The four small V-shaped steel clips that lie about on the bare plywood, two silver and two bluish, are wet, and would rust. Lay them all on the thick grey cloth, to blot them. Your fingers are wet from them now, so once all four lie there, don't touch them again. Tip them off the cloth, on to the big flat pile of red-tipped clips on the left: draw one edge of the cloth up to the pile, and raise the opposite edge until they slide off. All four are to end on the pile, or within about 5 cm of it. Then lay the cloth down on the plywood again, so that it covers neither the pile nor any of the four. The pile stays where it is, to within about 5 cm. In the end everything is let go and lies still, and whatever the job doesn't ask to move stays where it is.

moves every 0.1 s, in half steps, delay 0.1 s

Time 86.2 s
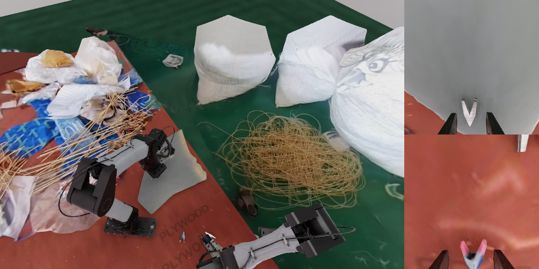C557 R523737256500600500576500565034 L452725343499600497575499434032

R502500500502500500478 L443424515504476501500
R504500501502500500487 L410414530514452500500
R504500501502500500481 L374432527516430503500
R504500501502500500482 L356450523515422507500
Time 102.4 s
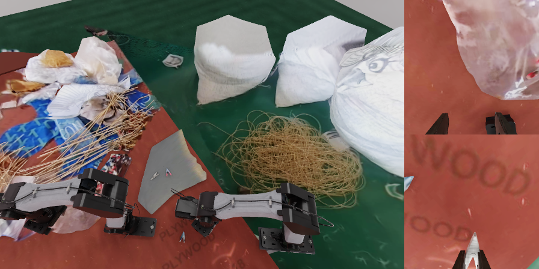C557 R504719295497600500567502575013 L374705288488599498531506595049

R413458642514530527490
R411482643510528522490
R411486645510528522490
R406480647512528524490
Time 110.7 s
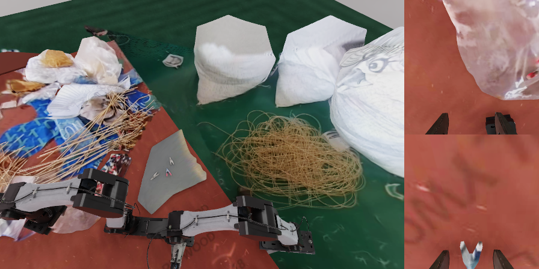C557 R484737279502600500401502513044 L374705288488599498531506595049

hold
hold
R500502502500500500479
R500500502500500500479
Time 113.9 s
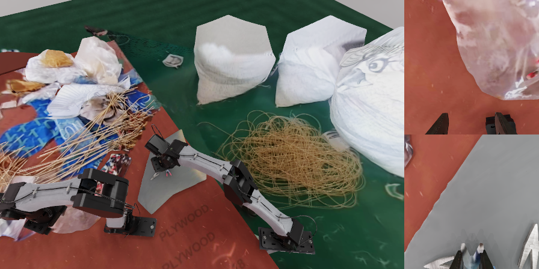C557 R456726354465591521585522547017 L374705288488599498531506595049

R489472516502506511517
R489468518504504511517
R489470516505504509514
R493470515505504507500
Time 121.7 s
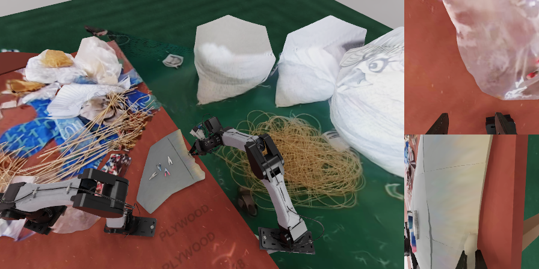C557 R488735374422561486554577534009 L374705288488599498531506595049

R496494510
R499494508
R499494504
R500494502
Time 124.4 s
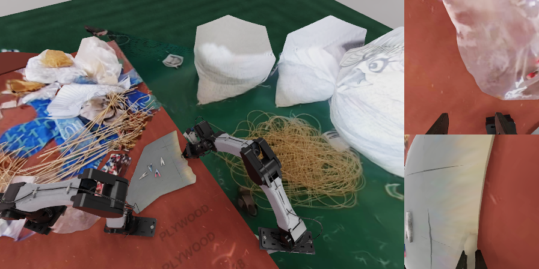C557 R480735371429570497565568534009 L374705288488599498531506595049

R503476496500508500493
R501476494500506500493
R501474494
R499476496
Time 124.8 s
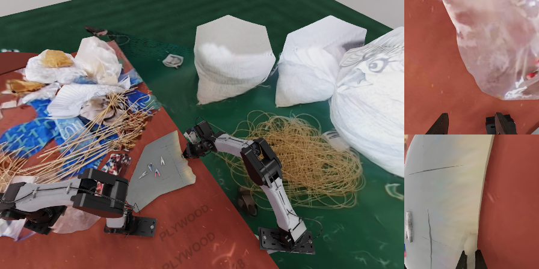C557 R480734371429571499567567532009 L374705288488599498531506595049

R498482498
R498492498
hold
R500504498
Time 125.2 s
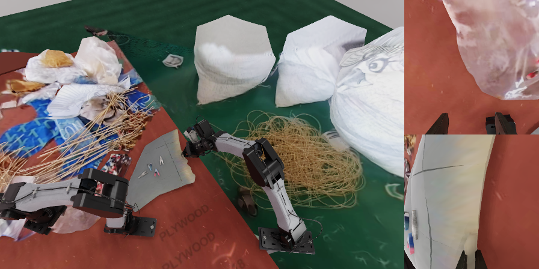C557 R480731371429570500567568532009 L374705288488599498531506595049

hold
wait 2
R491502494500504500493
R480502488500508500493
R469500479500514500493
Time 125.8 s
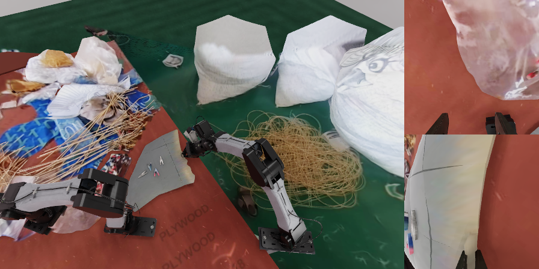C557 R479732370428570501567568531009 L374705288488599498531506595049

R462498473498518500493
R467494476498518500493
R474494486496518497493
R488496496496514497493
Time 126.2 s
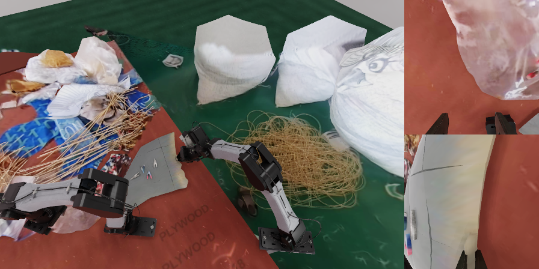C557 R472732365429570506568568527009 L374705288488599498531506595049

R497496506498510498493
R503494509500506500493
R503494509
R501494508
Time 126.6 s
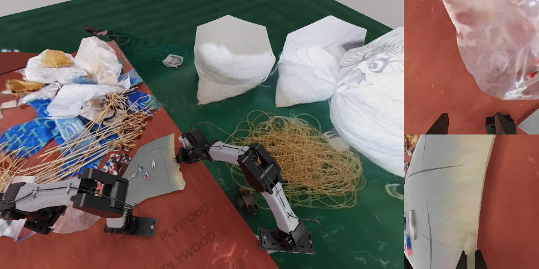C557 R472732364429570506569568525009 L374705288488599498531506595049

R503494509
R501494508
R501494508
R501494506
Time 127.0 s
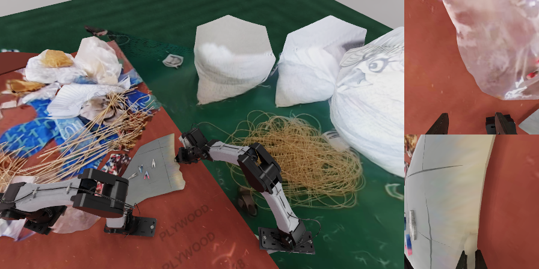C557 R472732365429570507570568524009 L374705288488599498531506595049

R501496506
R501496506
R499498504
hold
R498494502502500498493
R496488501
R494474501505500493493
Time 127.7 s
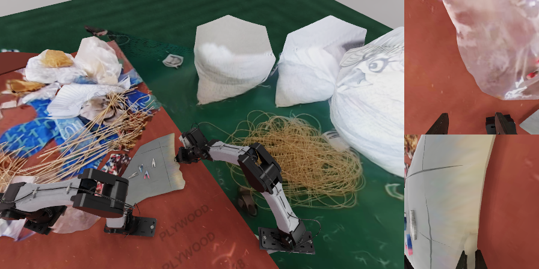C557 R472732365429570508570567524009 L374705288488599498531506595049

R490462500506500489493
R478440498510498488493
R470426497513496486493
R451416490514496488493
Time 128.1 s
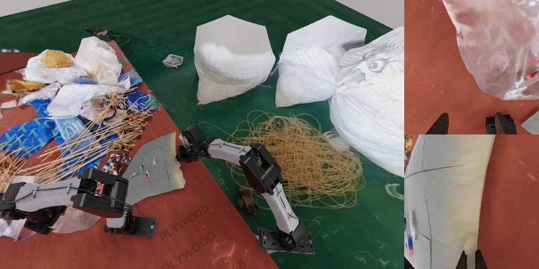C557 R472727365437577509577560522009 L374705288488599498531506595049

R436412485516494490493
R424412479513494494493
R421424477509496495493
R423452477500500498493
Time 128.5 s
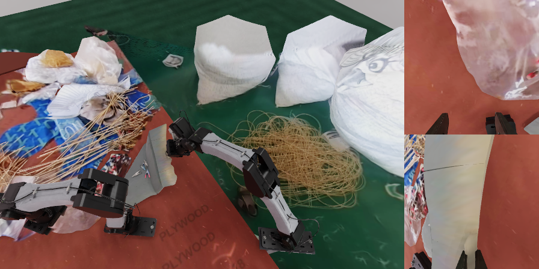C557 R461705361438577514577557530009 L374705288488599498531506595049

R423482477494502497493
R431504476488500500493
R435506477487500506493
R449508479486498512493
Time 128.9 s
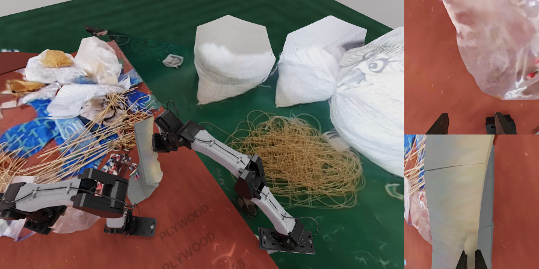C557 R450693359435575514575560528009 L374705288488599498531506595049

R457508481485498516493
R465520480484496511493
R474530475483494505493
R482536475486494500493
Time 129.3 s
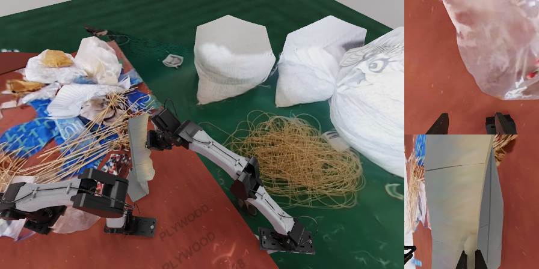C557 R446689359429569514570567525009 L374705288488599498531506595049

R484536477488492498493
R483536479490492498493
R483536479492492499493
R485538479492492497493
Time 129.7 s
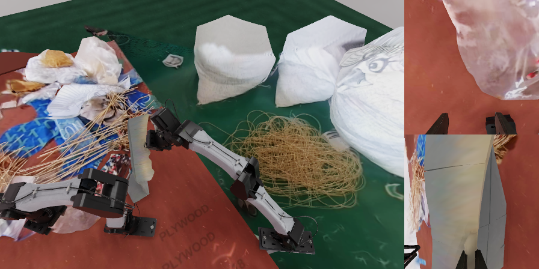C557 R446688359428568514569568524009 L374705288488599498531506595049

R487542480492490497493
R489540482493492495493
R492540488493494495493
R495534495495496495493
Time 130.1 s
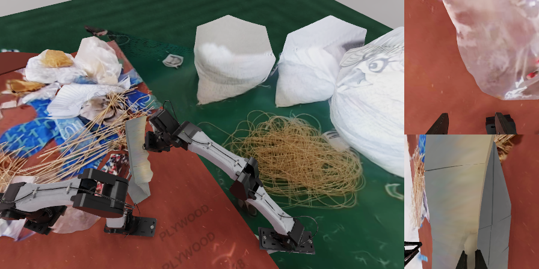C557 R444691356428569510569569524009 L374705288488599498531506595049

R498514500
hold
R500488502
R500488502
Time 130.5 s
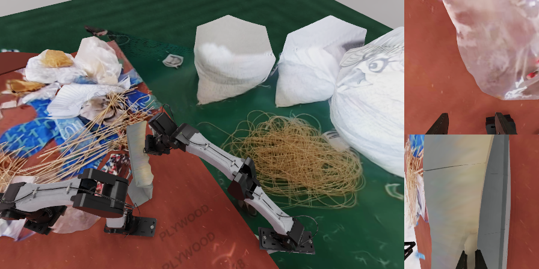C557 R444694356429570508570568523009 L374705288488599498531506595049

R502492502
R502492502
R502492502
R502492502
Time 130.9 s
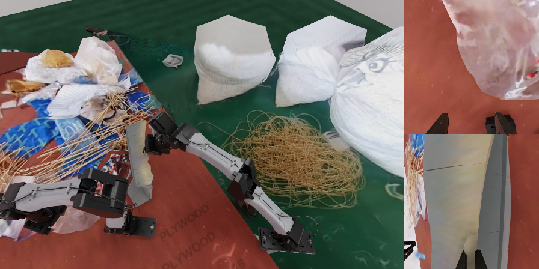C557 R444694356429570508570568524009 L374705288488599498531506595049

R502492502
R502494502
R502494502
R502494502
R502494502
R502494502
R502494502
R502494502
R508498503503502496493
R515502505506500491493
R533514510506500487493
R546524518508500487493
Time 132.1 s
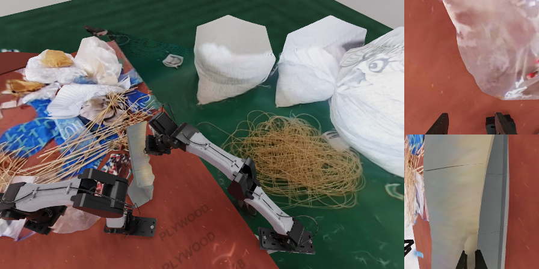C557 R445695355431572507571566525009 L374705288488599498531506595049

R569544522509500481493
R592542530512502480493
R611540541513502484493
R622542545512500488493
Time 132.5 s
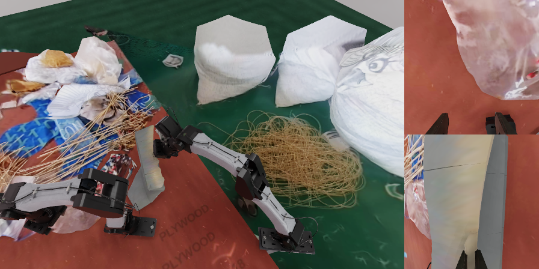C557 R456705357437578508576559528009 L374705288488599498531506595049

R629550544510500491493
R627558542505498493493
R616562534500496498493
R601562525499494504493
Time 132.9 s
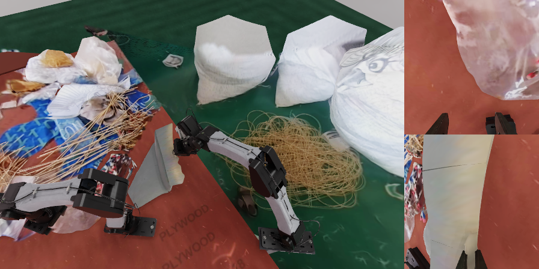C557 R476714366440579512578555529009 L374705288488599498531506595049

R583566514497494508493
R570560506492494509493
R547544498492494513493
R532532493491494515493
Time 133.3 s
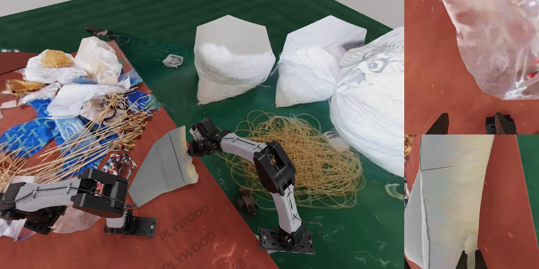C557 R489725370437576511576559529009 L374705288488599498531506595049

R518520489492494513493
R512516488490496509493
R508512487493496505529
R508512487493498503529
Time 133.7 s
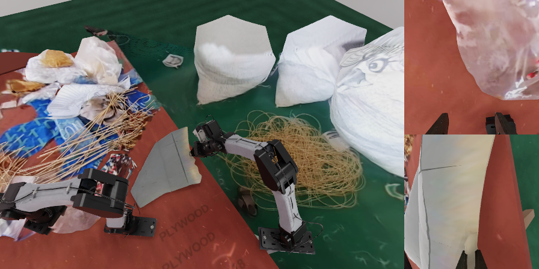C557 R490726370432573509572563529017 L374705288488599498531506595049

R510514488494498501520
R512514490494500499500
R512512492494500499500
R512512492494500499500
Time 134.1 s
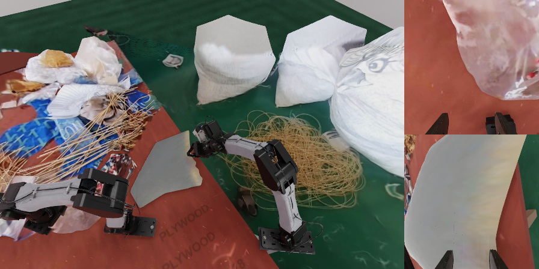C557 R490727369432572508571564529037 L374705288488599498531506595049

R509510495
R507506497
R505504497
R502504498
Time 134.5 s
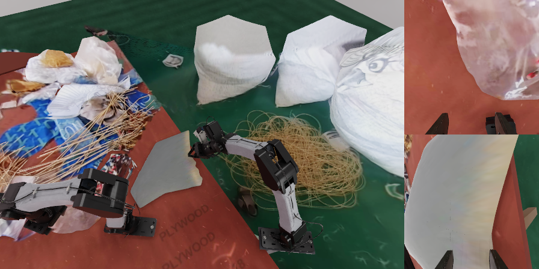C557 R491728369432573507571564528037 L374705288488599498531506595049

hold
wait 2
R529490511
R555478521
R568442530502500500521
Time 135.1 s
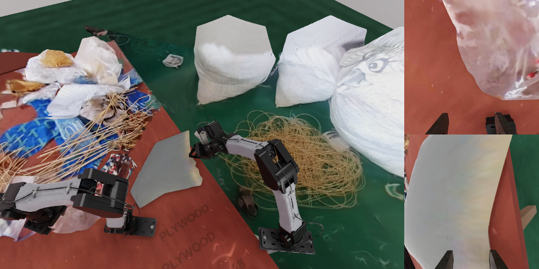C557 R495729369433574505572564526037 L374705288488599498531506595049

R565406533506498503521
R536396526511496506517
R511398530516494511508
R495428519513494508500
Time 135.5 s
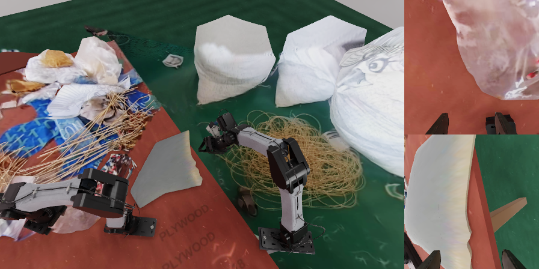C557 R506718373434575505573563524064 L374705288488599498531506595049

R492456513509496506500
R490472511507498505500
R490474511505498505500
R492474511506498503500
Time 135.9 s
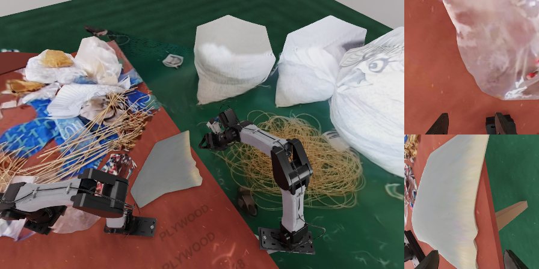C557 R506716373433574505572564526064 L374705288488599498531506595049

R492476511506500503500
R492480509506500503500
R495488505
R495488505
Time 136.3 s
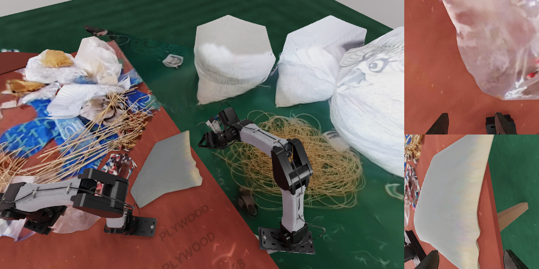C557 R505714374432573506572564527064 L374705288488599498531506595049

R497490504
R498494502
hold
hold
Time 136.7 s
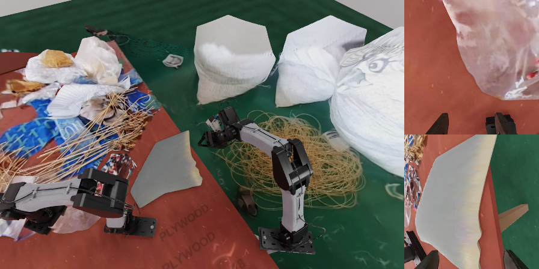C557 R505713374432573507571564528064 L374705288488599498531506595049

hold
hold
hold
hold
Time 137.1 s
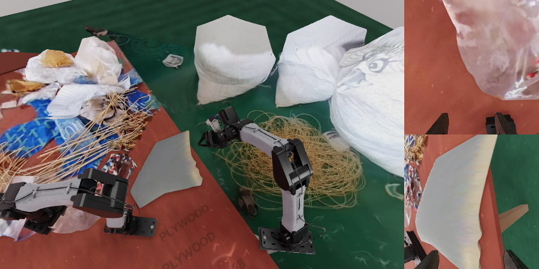C557 R505713374432573507571564528064 L374705288488599498531506595049

hold
hold
hold
hold
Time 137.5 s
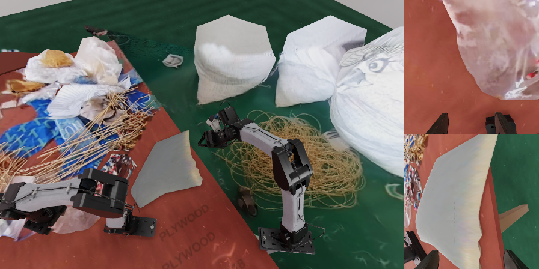C557 R505713374432573507571564528064 L374705288488599498531506595049

hold
hold
hold
hold
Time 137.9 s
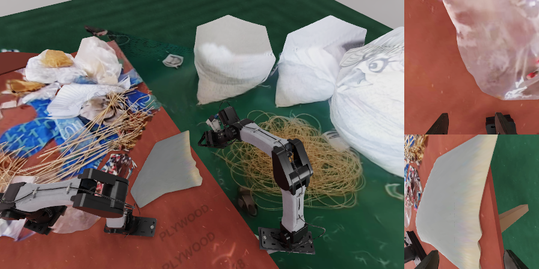C557 R505713374432573507571564528064 L374705288488599498531506595049

done
